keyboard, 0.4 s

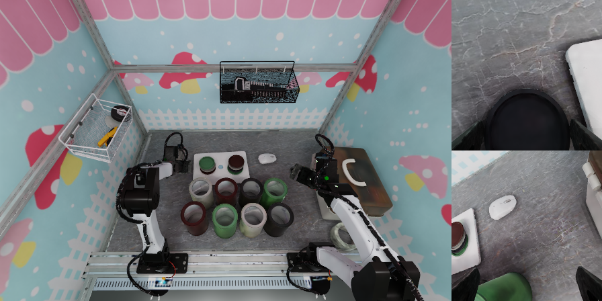R 334 707 433, -7 71 70, 91 33 -24, 99. L -243 862 587, 8 79 60, 99 0 -12, 87. Camera 878, 0 78 63, 100 0 0

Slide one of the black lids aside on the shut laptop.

L> f2 w1 z13
